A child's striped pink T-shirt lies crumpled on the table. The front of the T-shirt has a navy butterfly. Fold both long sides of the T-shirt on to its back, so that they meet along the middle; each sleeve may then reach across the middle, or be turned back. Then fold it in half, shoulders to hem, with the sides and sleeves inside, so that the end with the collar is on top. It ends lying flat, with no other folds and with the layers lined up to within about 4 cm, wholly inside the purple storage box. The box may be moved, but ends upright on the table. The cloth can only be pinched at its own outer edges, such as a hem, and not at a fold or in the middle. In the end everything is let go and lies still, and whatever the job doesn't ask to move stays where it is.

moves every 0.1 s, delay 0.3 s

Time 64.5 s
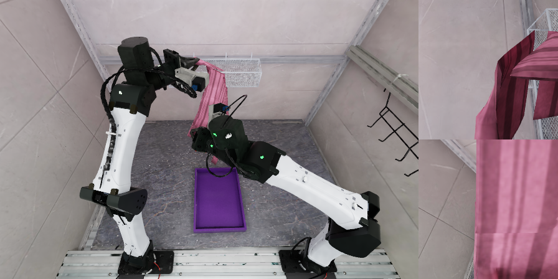C550 R488599345440533573572561532012 L493560383572501569499600500011

R519519520508495465490 L487486524507488492490
R521517521509496466490 L487485524508488492490
R523512524509497467490 L485488522507488493490
R525510525509497467490 L485492522505488494490
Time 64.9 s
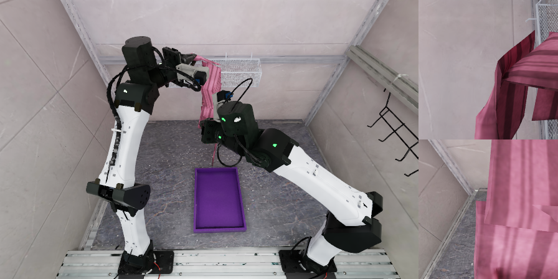C550 R495595350446538575583538540012 L490560389565498576502600501011

R526507529509497467490 L483500520501488496490
R528507531509497467490 L482505519499488498490
R528507532509497467490 L480506515498488499490
R528507532509498467490 L479504511498488500490
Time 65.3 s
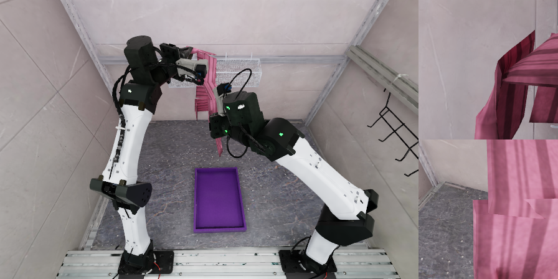C550 R503594356456543579589511544012 L487558395556491582506600507011

R526506531510498467490 L480505509497489501490
R526506531510499468490 L480509509496489502490
R526506531510499468490 L480511510496489502490
R526503533510500469490 L480514511495489502490
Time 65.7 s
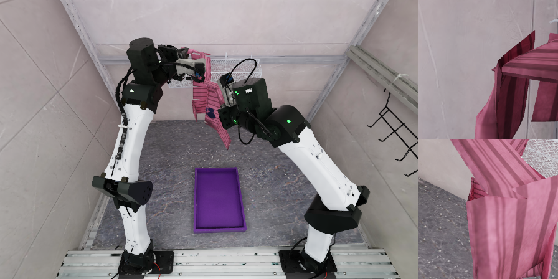C550 R513591365467543584588482544012 L482560400547492588506600506011

R524500534511500470490 L481515511495489502490
R523499534511500471490 L483517512495489503490
R519500535511500471490 L486520513494489503490
R516498537512499472490 L489523513493489503490
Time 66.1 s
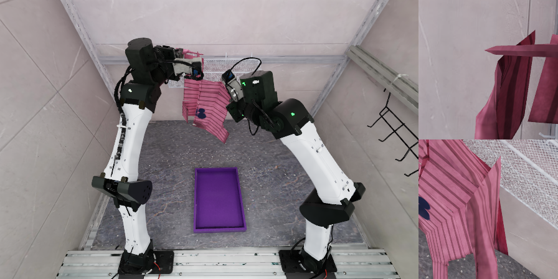C550 R523589374479541589579454540012 L477561402539495592505600504011

R511499540512499472490 L493526513492489503490
R508499541513499472490 L496525512493489503490
R506500542513499472490 L500524510493489503490
R506499541513499473490 L504524510494489503490
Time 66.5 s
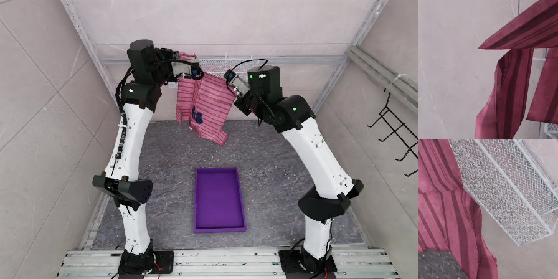C550 R531586382490535593564430533012 L473565405529500596503600500011

R506499542512499473490 L504526510493489503490
R506500543512499473490 L502527511493489502490
R504501542511498474490 L501527510493489502490
R504498536511498477490 L500523508495490502490
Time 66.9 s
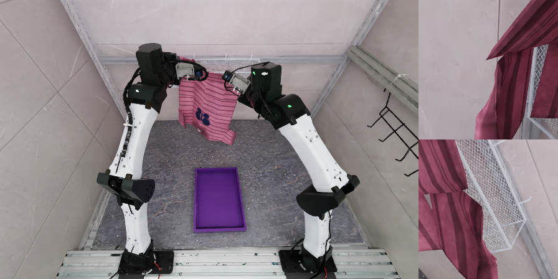C550 R536584391496525597543413524012 L473571407520505598501600495011

R502495530511497481490 L501518506496491501490
R498495521508497487490 L501513504497493500490
R495499520507497490490 L501509504498494500490
R494503520505497491490 L500509504498495500490
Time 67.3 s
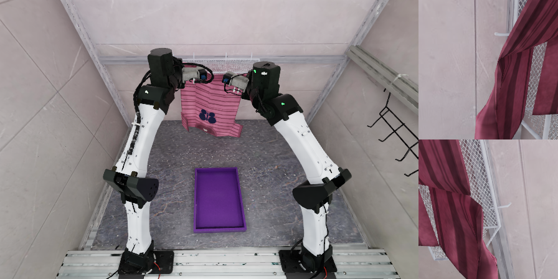C550 R540584401501517599520403516012 L473577410510511599499599489011

R495505521504497491490 L501508503498496499490
R497506521504498492490 L501507502498496499490
R498503519505498492490 L502506501499496499490
R498499517505497493490 L503505501499496499490
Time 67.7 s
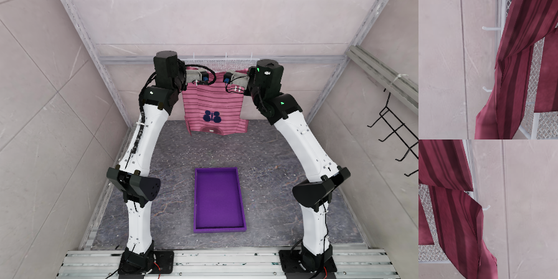C550 R541582405501510599510401510012 L473580411505513599498599487011

R497499516505497494490 L502506501499497499490
R496503514503498496490 L502506501499497499490
R495505512502498497490 L502505502
R494504510502498499490 L502505502
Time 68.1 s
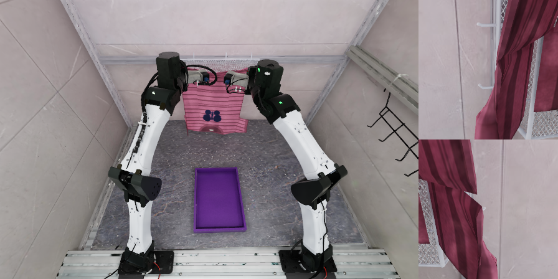C550 R542581408501507600502400507012 L474581411502514599498599486011

R495502509 L503505502
R495503509 L502503501
R495504509 L502501500
R496504507
